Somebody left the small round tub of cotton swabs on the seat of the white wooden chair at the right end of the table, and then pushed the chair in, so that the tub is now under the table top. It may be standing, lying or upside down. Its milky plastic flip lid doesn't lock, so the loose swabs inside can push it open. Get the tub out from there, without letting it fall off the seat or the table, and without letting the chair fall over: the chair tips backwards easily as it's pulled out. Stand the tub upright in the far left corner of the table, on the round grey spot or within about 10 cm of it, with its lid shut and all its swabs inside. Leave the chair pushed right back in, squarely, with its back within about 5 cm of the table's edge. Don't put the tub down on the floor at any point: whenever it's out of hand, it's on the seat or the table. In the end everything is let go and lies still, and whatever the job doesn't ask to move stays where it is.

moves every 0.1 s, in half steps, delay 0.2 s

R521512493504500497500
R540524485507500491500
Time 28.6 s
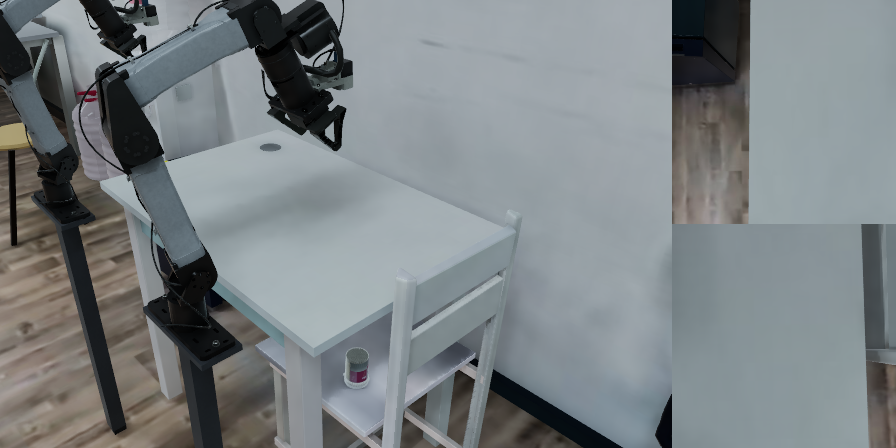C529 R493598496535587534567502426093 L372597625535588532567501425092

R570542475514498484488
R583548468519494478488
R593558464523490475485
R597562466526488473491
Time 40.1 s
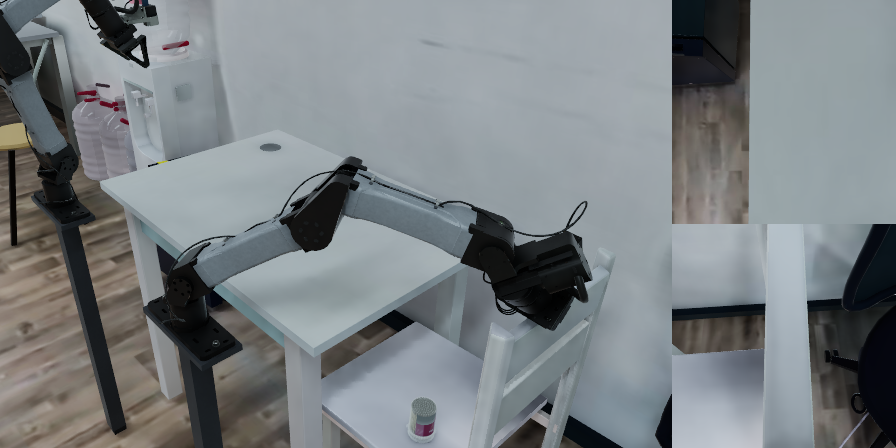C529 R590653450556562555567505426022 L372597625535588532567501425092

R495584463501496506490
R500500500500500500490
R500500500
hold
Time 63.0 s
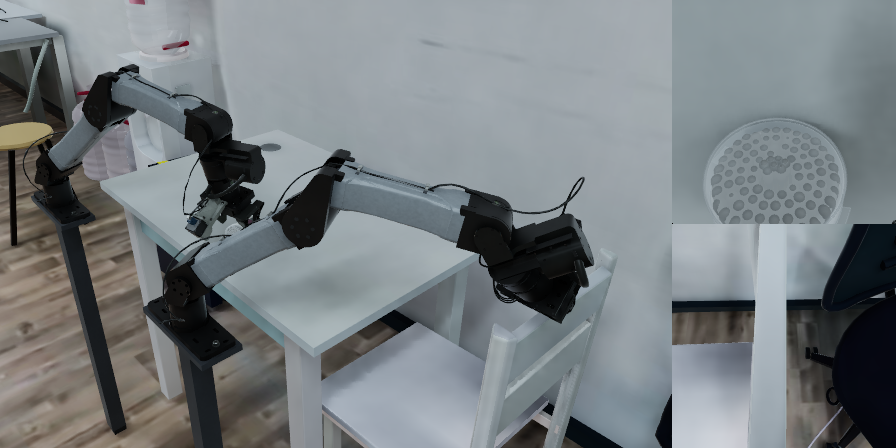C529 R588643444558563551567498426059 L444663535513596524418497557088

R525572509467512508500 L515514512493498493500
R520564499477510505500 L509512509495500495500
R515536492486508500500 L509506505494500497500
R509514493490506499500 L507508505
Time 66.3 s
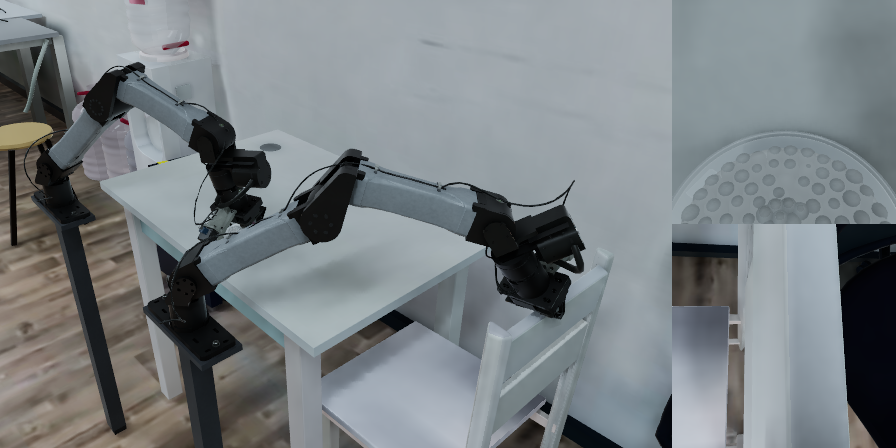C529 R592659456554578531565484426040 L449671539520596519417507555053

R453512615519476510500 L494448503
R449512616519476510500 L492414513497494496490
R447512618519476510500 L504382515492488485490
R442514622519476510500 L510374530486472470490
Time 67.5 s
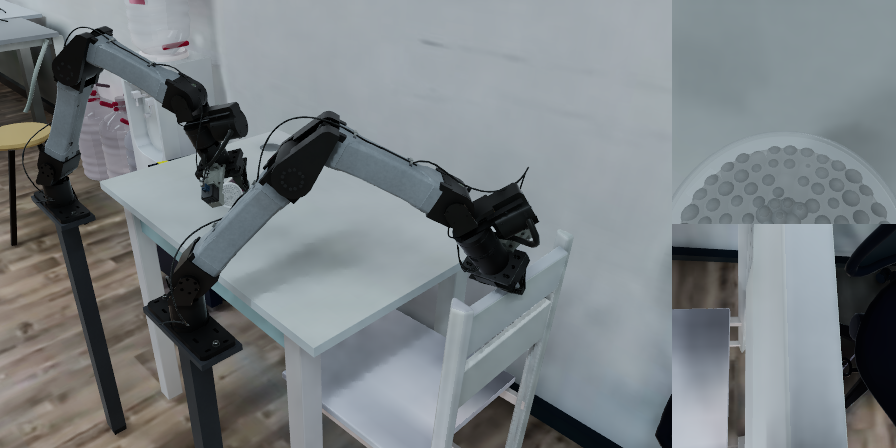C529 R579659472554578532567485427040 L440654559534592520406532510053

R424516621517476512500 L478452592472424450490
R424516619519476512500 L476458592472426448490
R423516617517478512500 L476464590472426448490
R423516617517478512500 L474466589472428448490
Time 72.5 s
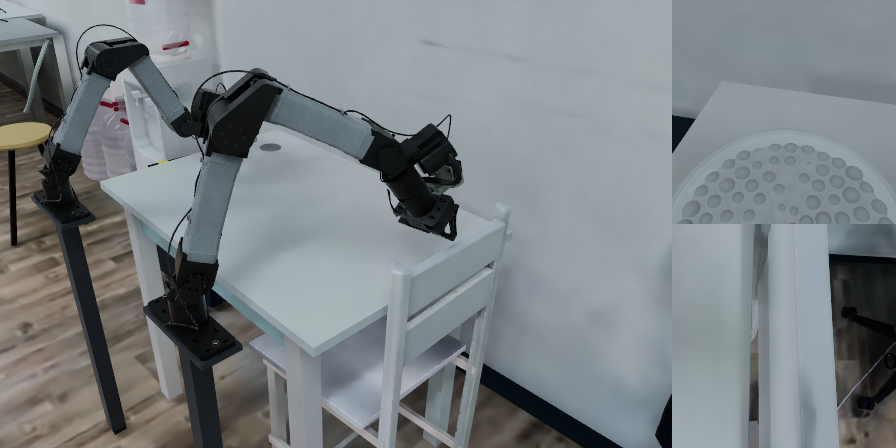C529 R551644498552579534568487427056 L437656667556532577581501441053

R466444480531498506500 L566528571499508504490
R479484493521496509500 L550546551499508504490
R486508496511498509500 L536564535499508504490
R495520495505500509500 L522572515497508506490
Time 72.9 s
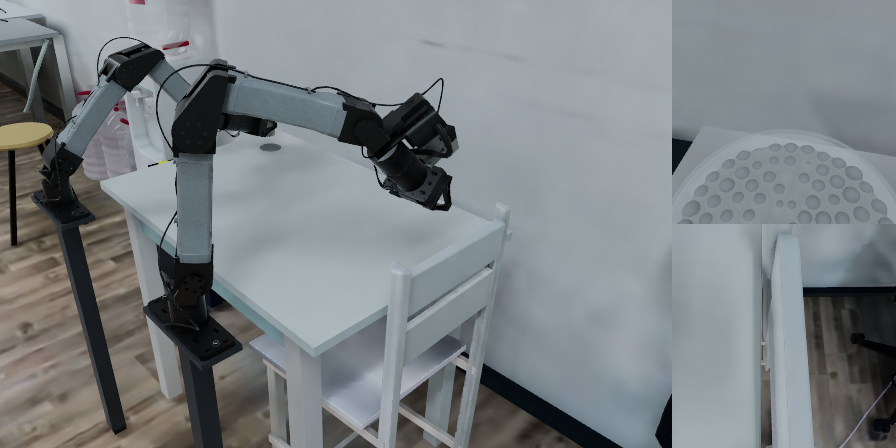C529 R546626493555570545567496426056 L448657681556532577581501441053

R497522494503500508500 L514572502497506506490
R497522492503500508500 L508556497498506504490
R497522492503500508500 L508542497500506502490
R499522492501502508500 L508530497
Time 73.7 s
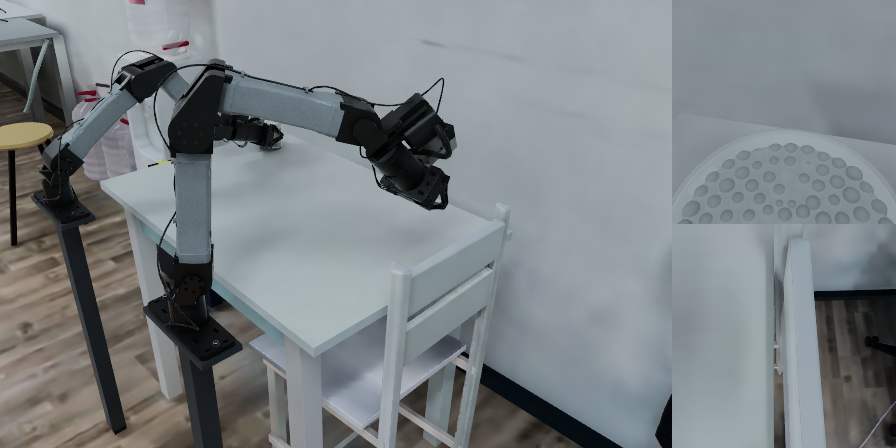C529 R544625493553570549568500426056 L451667685556534575580501440053

R502510498 L506522497
R502508498 L502522496
L501520496
L499520496
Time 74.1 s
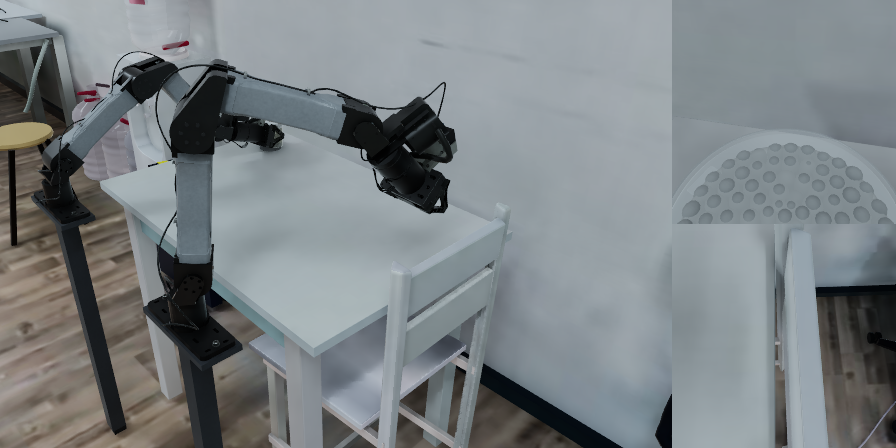C529 R544627493552570549567502426056 L452667685557532575579501439053

L499518496
L499518496
L499518496
L497518496
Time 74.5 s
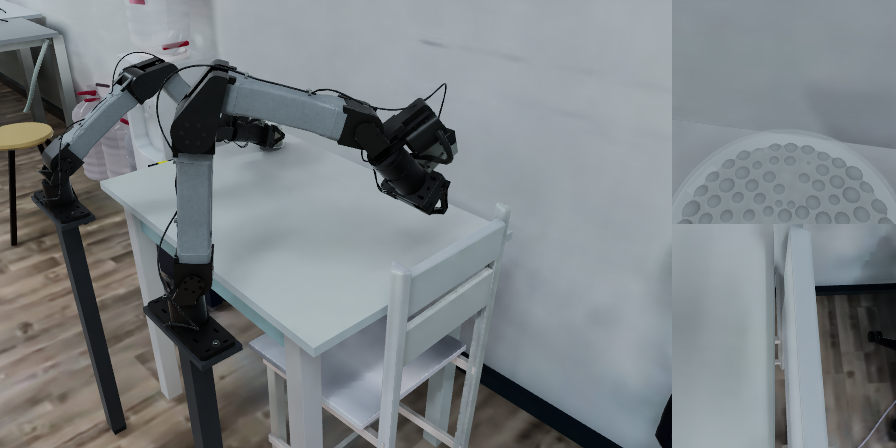C529 R544627493551571549567502426056 L452667685558532575579501438053

L497518496
L497516496
L497516496
L497516496
L497516496
L497516496
L497516496
L499514496498500504540
L499514496498500504540
L496510498498500502531
L502474502
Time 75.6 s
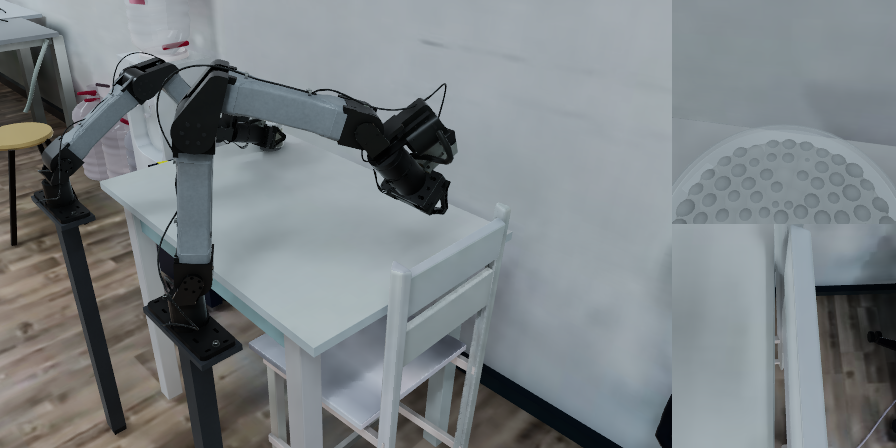C529 R544627493551571549568501426056 L452668685558532575579501438061

L501468504504498497500
L502470502504498497500
L501470504
L488460484
L472450464
L452434437
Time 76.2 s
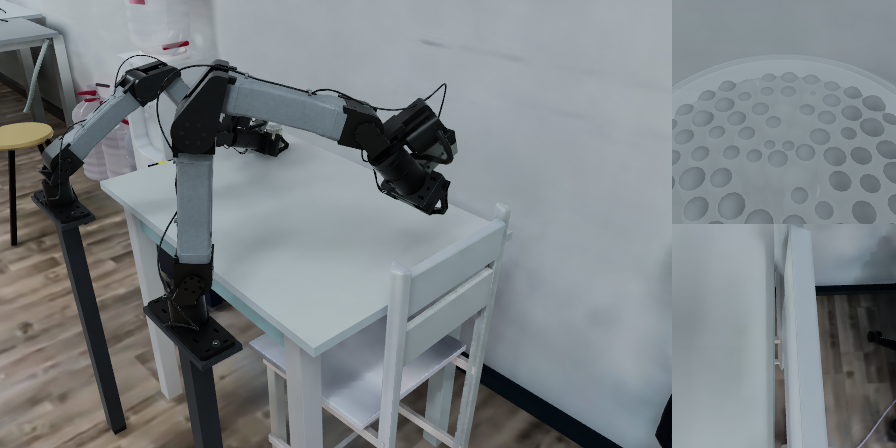C529 R544627493551571549568501426056 L451673684557536573578502438091

L441414422507498495500
L444386418507498491500
L449370425509498489500
L460380451509498489500
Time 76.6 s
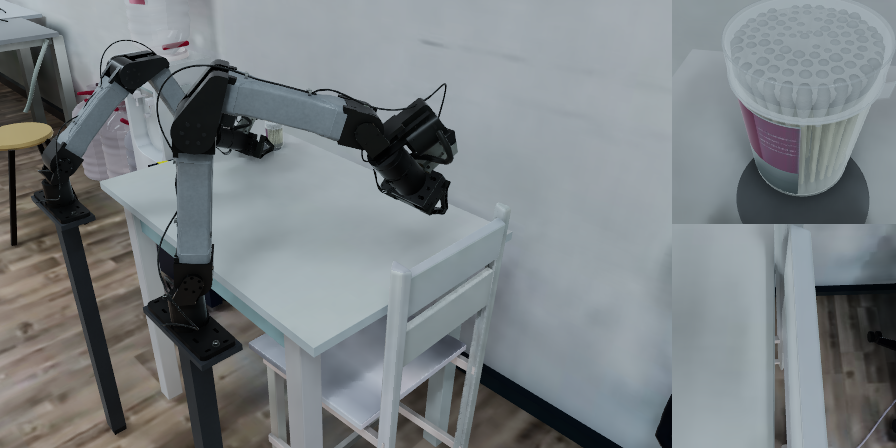C529 R544627493551571549568501426056 L441671674556540572578503438091

L470400470507496491500
L486440486505496493500
L495468493502496496500
L502482496
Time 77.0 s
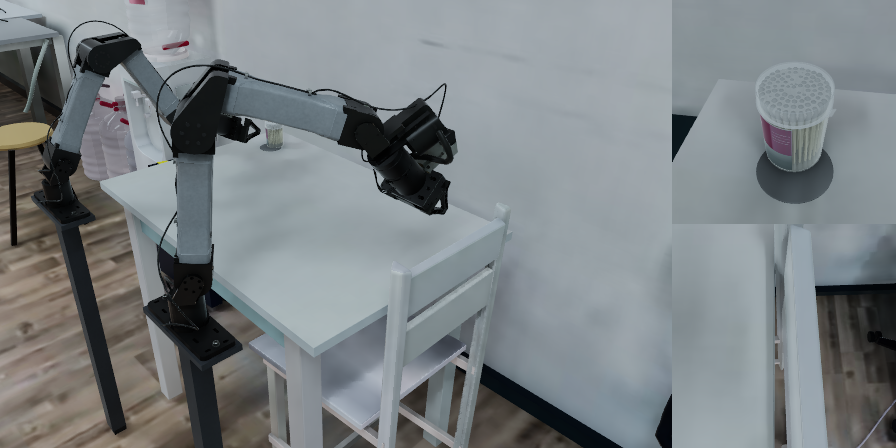C529 R544627493551571549568501426056 L433654664558536573577503437091

L504480499
L504478499503498494500
L504478501503498494500
L504478501503498494500
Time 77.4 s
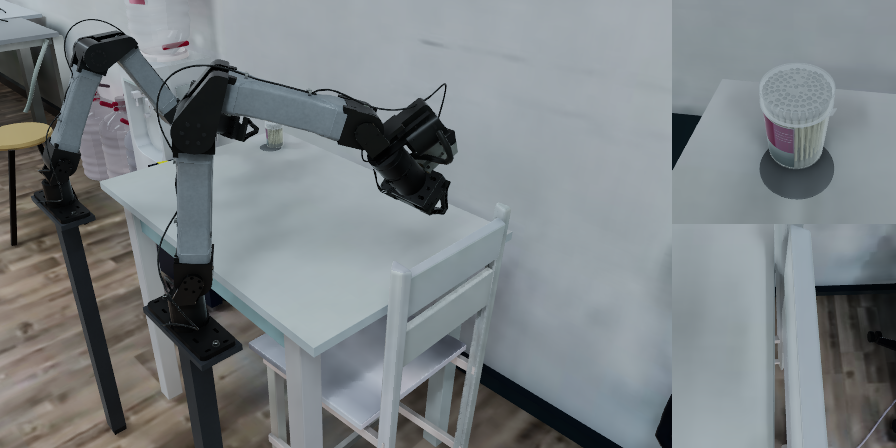C529 R544627493551571549568501426056 L432653663558536573578503437091

L504480501
L502486500
L502492502
L502496502
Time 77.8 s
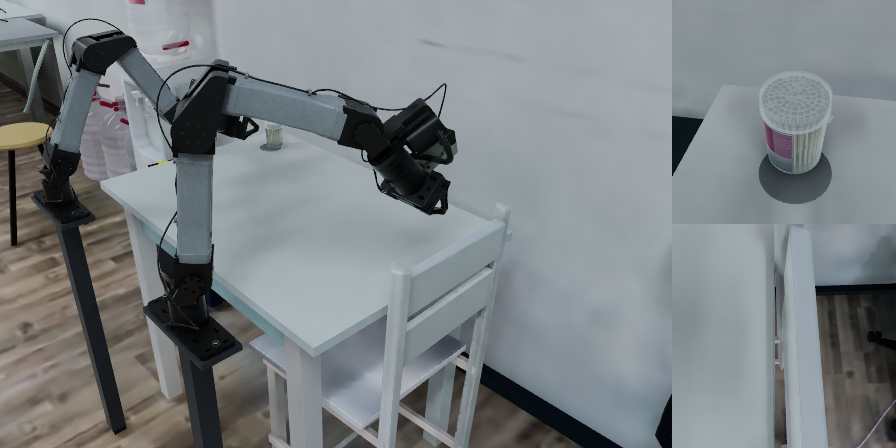C529 R544627493551571548568501426056 L432651663558535574578502438091

L502496502
L502496502
L502496502
L502496502
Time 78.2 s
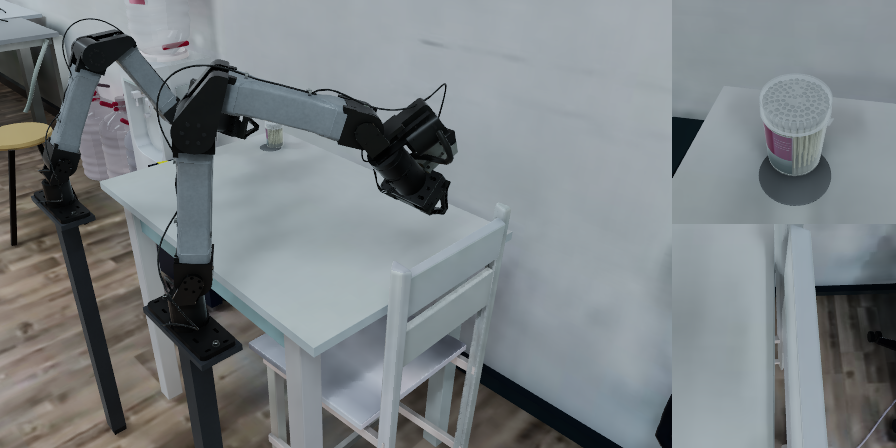C529 R544627493551571549568501426056 L432651663558535574578502438091

hold
hold
hold
hold
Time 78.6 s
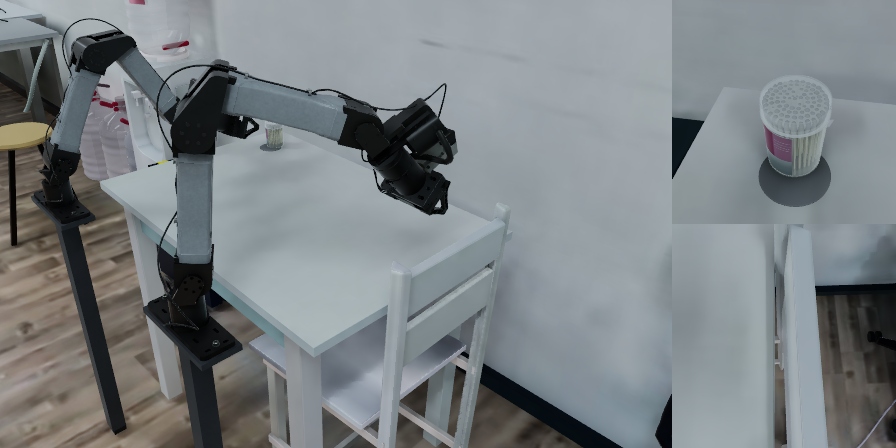C529 R544627493551571548568501426056 L432651663558534574578502438091

hold
hold
hold
hold
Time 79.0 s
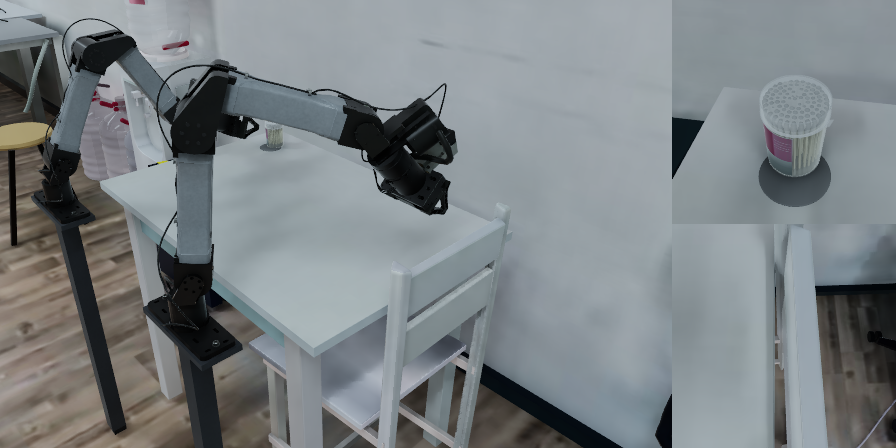C529 R544627493551571549568501426056 L432651663558534574578502438091

done
